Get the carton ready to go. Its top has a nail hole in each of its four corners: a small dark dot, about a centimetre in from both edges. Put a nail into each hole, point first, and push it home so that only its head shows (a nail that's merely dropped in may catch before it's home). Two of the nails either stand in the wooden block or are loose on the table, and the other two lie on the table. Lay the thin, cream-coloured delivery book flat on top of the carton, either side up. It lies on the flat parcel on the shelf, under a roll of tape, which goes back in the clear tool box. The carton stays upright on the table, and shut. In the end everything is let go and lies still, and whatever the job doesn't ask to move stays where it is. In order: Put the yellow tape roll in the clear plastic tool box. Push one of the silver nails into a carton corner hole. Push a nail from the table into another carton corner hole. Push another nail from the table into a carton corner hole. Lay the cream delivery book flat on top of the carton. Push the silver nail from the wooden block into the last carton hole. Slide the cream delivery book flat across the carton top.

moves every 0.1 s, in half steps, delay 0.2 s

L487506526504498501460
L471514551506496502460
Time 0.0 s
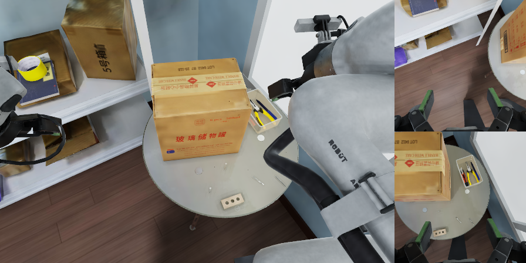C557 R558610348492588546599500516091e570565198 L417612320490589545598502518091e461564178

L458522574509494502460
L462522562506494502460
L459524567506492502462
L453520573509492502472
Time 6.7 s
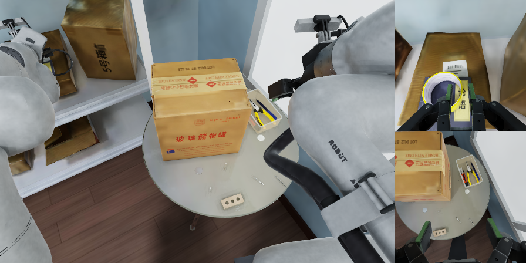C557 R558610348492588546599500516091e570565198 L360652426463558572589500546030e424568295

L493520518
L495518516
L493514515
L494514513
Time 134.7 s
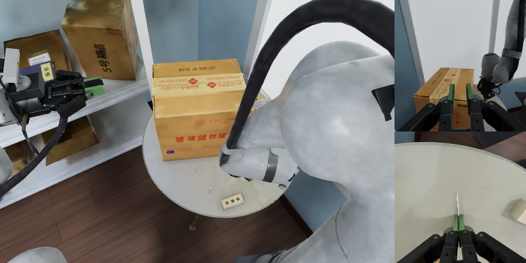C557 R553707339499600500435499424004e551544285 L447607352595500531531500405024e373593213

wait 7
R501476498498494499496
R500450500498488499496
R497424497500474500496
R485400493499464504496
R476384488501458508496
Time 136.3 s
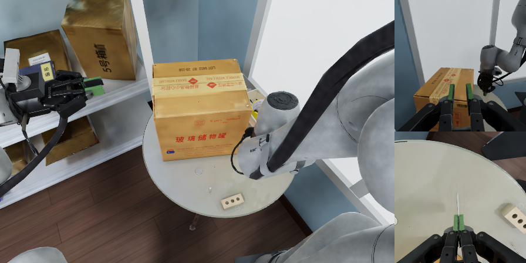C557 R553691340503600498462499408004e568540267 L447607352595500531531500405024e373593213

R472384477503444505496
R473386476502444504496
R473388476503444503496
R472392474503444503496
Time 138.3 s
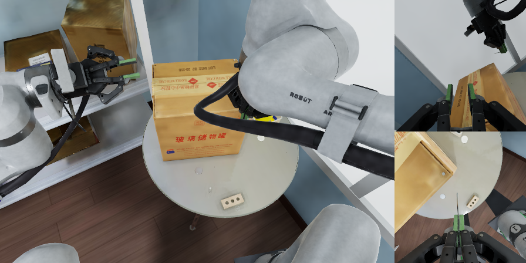C557 R533627346499600503587502450004e597549243 L469604364595501532525562426030e367603233

R470444566493446497496 L557488528555500519500
R472446570494446498496 L556488530555500519500
R470446571495448496496 L555486534555502519500
R472446573495450496496 L555486537553502517500
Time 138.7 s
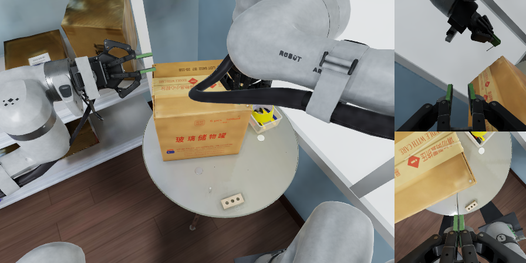C557 R528619355499600503597502478004e593546252 L478602368595500532519581445030e367605242

R471444574494452495496 L555484540551500516500e506550582
R479454560494464495496e436480554 L545488534540500512500e506554569
R479452563495464493496 L545490534541502510500
R479448563497460495496 L546494535542502511500
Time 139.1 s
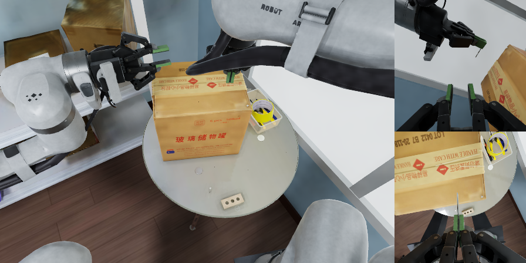C557 R522611365498600502600502503004e586543261 L487600372595502532510594466030e368609252

R484456551497468495496 L534498531536500509500
R489448542497470495496 L542500531538500510500e515552561
R493438533497468495496 L546502532543500514500e519554565
R498450522495478496496 L561502536532500511500
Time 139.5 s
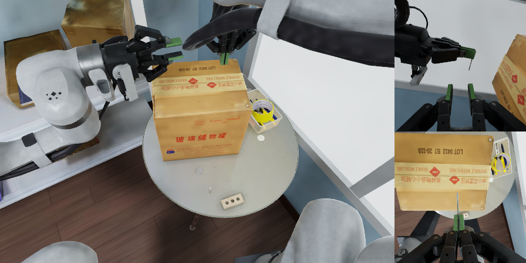C557 R519605373499600502597501522004e578541266 L494598376595501532505599484030e370613261

R503466513497488497496 L574502539520502504500
R508484506 L577504539509502502500e537524584
R510494500 L569504536506500502500
R510496498 L554504531
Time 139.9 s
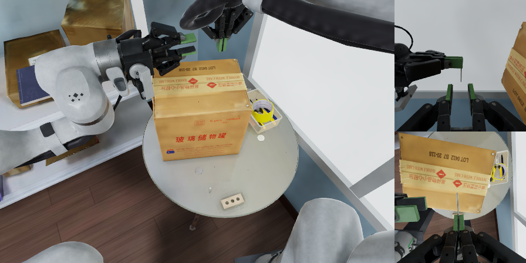C557 R517599376499600502595500533004e574541269 L504598379595500532501600497030e373617271

R510496498 L541506528
R507496498 L529508524
R504496498 L522508520e519512528
L519508518e515512523
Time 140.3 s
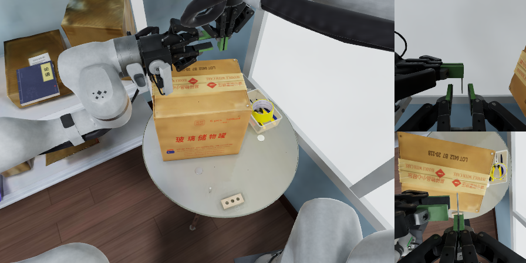C557 R518599376500600501595500533004e573541269 L513597382595499531502600497030e377618279

L517508517
L517508517
L519508515
L519508515
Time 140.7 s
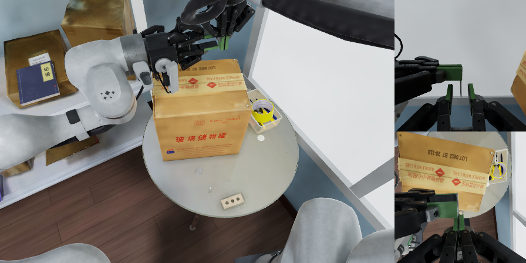C557 R518598376500600500595500533004e573541270 L515598384595499532501600497030e379618282

L514506514
L508506512
L504506511
L500508510
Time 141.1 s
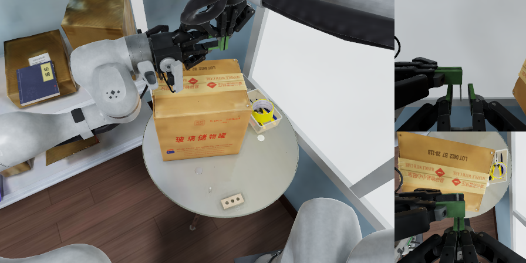C557 R518598376500600500595500533004e573541270 L518598384595499531502600497030e380618284

L500508510
L501508508
L502506507
L502504504
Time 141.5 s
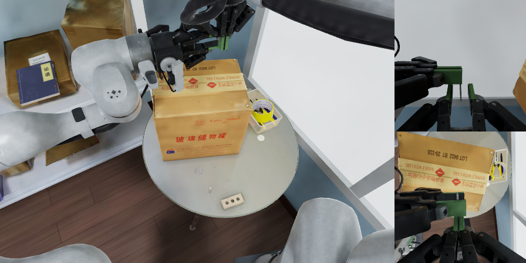C557 R518598376500600500595500532004e573541270 L517598385595499532501600498030e381618284

L503502503
hold
hold
hold
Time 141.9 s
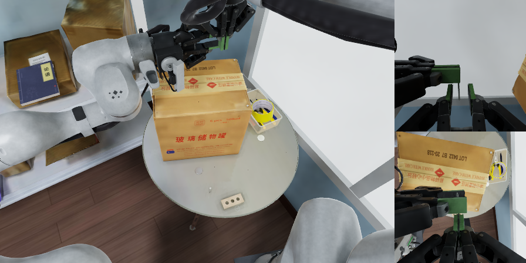C557 R518598376500600500595500532004e573541270 L518598386595500532501600498030e381619284

hold
L498498499502500501485
L498494499502500501485
L498494499502500501473
L498496499502500501483
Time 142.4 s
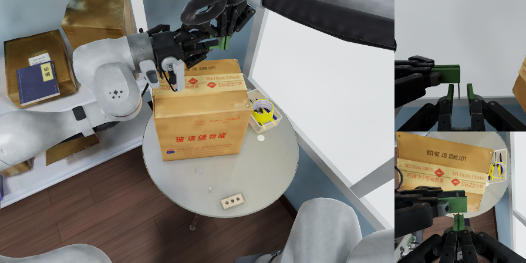C557 R519598376500600500595500532004e573541270 L518598386595500532501600498017e381619285

L498496499500500500485
L498496499500500500493
hold
hold
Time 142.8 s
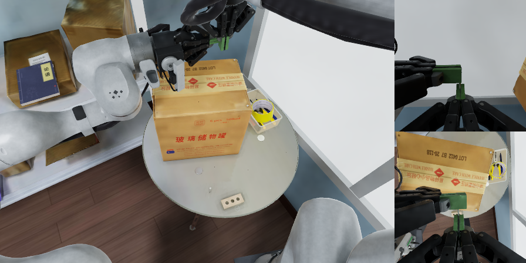C557 R519598376500600500595500532004e573541270 L518598386595500532501600498002e381618285

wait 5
R500500500500500500514
R500500500500500500512
R500502500500500500511
hold
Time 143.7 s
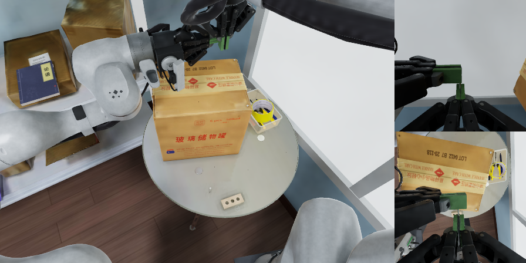C557 R518598376500600501595500532015e574541270 L518598386595500532501600498002e381618285

hold
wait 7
L503504497485502496498
L503508497469502490498
L503512497459502487498
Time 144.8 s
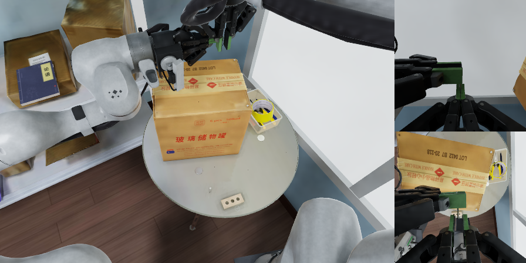C557 R518598375500600500595500532016e574541270 L517598386595500532501600497002e381618284

L501514496453500485498
L499516494450500485498
L499518494450498485498
L498518493449498484498
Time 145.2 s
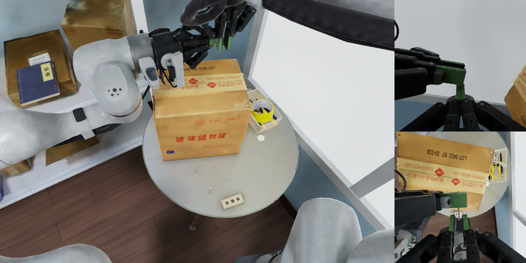C557 R518598375500600500595500532016e574541270 L518599385595500531509596474002e381617284

L497518495449498484498
L495518493449496484498
L495518493449496484498e494474488
L496518492449494484498
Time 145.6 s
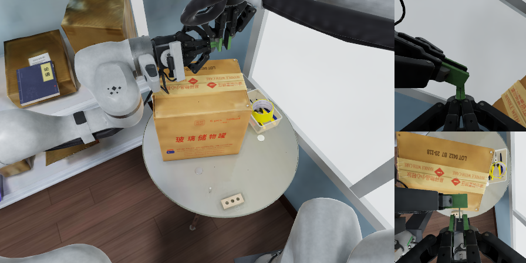C557 R518598375500600500595500532016e574541270 L519601384595500530516585449002e381615284

L498516490450494485498
L499512489450496485498
L498508490449496484498
L498506490449496484498
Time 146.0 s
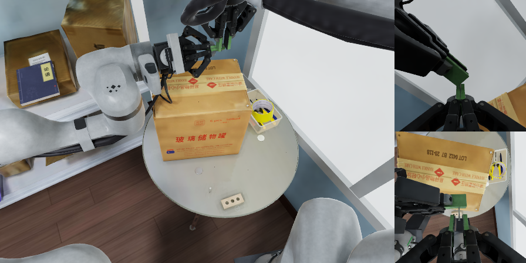C557 R519598375500600500595500532016e574541270 L519604382595500530522566429002e380612283

L498506490449496484498
L497506487449496484498
L497504487449494484498
L497504487449494484498
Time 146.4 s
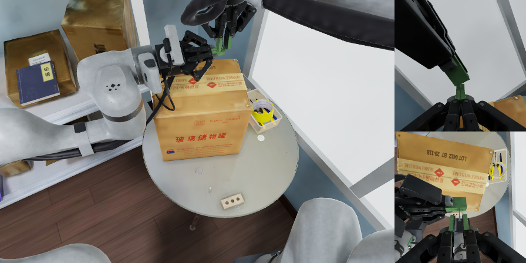C557 R519598376500600500595500532016e574541270 L520605381596500530527543414002e380610282

L497502487449496484498
L499502486449496484498
L497502487449496484498
L496500492463496488498
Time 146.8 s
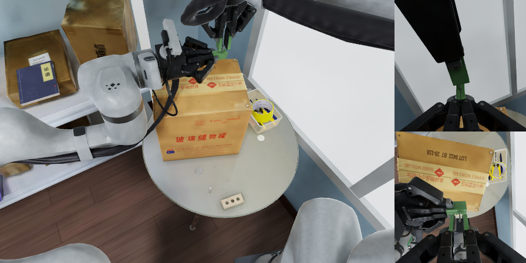C557 R519598376500600500595500532016e574541270 L521606378595500530529516406002e380608281

L495500496479496494498
L493500499490496497498
L493500502494494498498
L493500502496494499498
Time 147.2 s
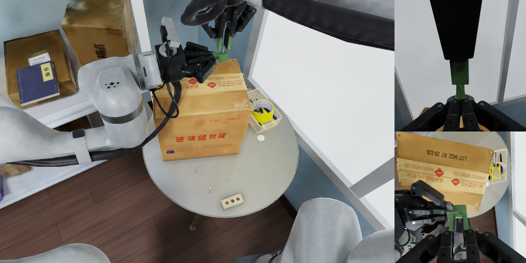C557 R519598376500600500595500532016e574541270 L521606377596500529529501404002e380606281

L493498502e498492496
L494498501
L494498501
hold
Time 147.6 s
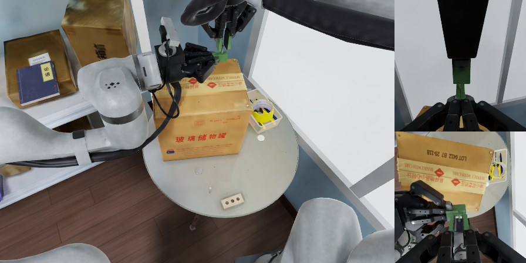C557 R519598376500600500595500532016e574541270 L521605377595500531531498405002e380606280

hold
hold
hold
hold
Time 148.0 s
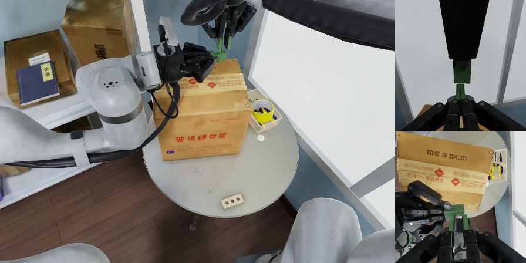C557 R519598376500600500595500532016e574541270 L520606377595501532532499405002e380605280

hold
hold
R500500500500500500484
R500500500500500500484
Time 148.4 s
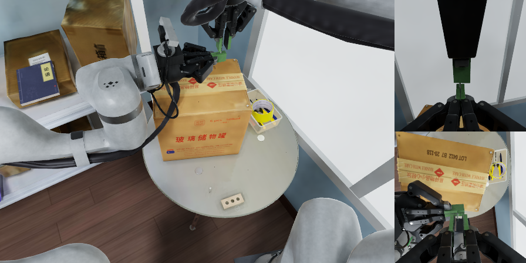C557 R519598376500600500595500532016e574541270 L520606377595501532532500405002e380605280

R500500500500500500487
hold
hold
hold
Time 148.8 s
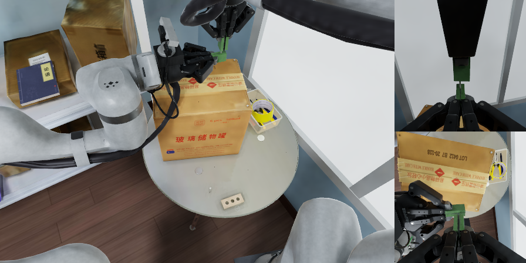C557 R518599375500600500595500532004e574541270 L520606377595501532532500405002e380605280

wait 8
L502500501501502498522
L502500501501502498522
L502500501501502498520
R496498499 L502500501501502498511
R491498498
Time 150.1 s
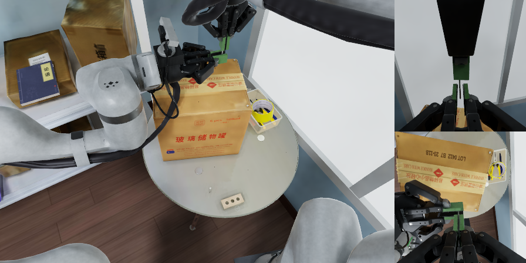C557 R520599376500600501595500531004e574541269 L520606377595501532532500405023e380605280

R490498497
R490498497
R493498497
R496498499
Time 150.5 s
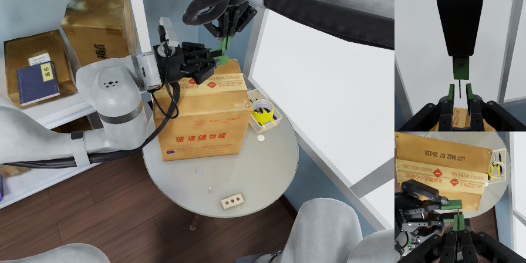C557 R519599376500600501595500531004e574541269 L520605377595500532532500405024e380605280

hold
hold
hold
hold
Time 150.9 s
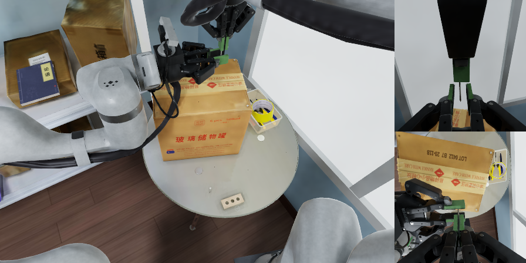C557 R518599376500600501595500532004e574541270 L520605377595500531531500405024e380606280

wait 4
L470500489
L441500480
L417500472
L401502460
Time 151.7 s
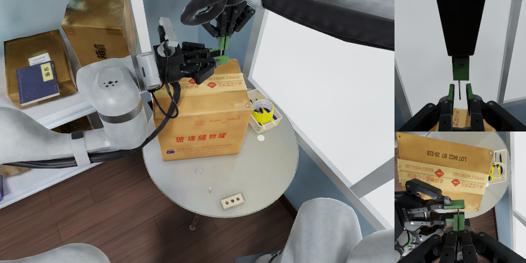C557 R518598376500600501595500532004e574541270 L519605378595499531531500405024e378606277

L398504451
L404504447
R477510512500504500496 L412502447
R453520526500506500496 L418502449
